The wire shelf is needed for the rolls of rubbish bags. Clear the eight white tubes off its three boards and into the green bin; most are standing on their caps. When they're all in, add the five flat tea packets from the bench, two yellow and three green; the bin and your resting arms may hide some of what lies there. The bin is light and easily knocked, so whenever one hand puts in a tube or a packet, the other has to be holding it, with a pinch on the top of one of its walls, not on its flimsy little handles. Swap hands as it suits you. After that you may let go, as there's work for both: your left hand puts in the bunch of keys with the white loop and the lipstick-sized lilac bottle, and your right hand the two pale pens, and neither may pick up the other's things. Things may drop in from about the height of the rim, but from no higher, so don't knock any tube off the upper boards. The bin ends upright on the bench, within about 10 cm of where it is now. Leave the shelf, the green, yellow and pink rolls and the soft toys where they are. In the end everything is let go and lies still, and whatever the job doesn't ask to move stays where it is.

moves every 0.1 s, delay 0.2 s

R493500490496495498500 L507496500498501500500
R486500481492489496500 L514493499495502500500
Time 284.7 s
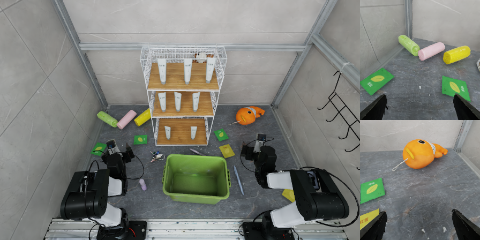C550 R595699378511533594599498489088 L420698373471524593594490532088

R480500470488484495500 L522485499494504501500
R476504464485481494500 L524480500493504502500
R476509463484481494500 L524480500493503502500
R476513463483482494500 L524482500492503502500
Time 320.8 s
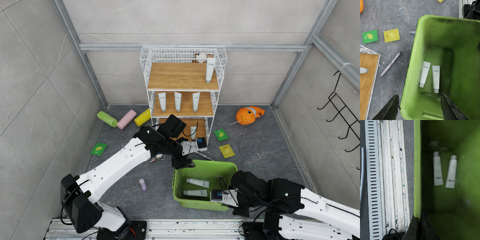C550 R539683299447584512507490599003 L513664338562578509512501401055

L507429543509494474500
L509430546509494474500
L509428547509494473500
L509424547510494472500
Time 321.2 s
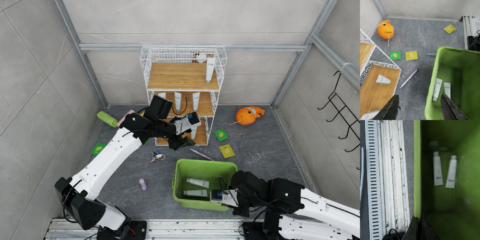C550 R539683299447584512507490599003 L513645351577561519520505402055

L508423546510494472500
L506424546510494471500
L505425546510495471500
L502433546510495472500
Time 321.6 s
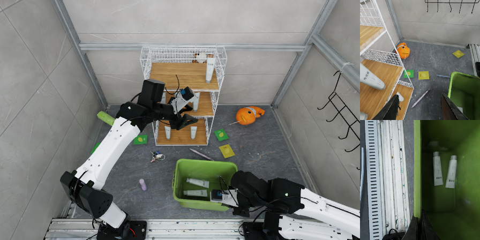C550 R539683299447584512507490599003 L515627366587541528529505404055

L501440545509495474500
L500448539508496476500
L499452532508497478500
L498456524509498481500
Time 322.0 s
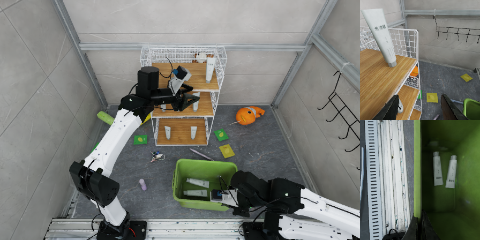C550 R539683299447584512507490599003 L517615381591520535536500407055

L497459515509499485500
L497464513508499487500
L497469512507499489500
L497474512506498490500
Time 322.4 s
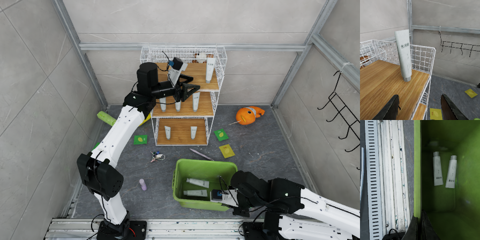C550 R539683299447584512507490599003 L518610389593507537538496407055

L496478512506498492500
L496478511506498492500
L496479511506498492500
L496478510506498492500
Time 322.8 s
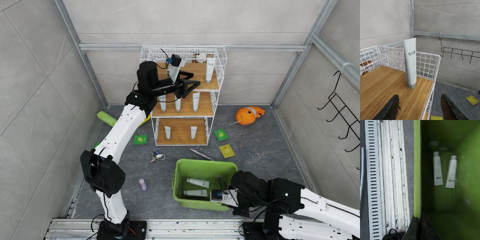C550 R539683299447584512507490599003 L518608393593501537537494407055

L496478508506498493500
L495479505506498495500
L495479503506498495500
L495479501506498496500
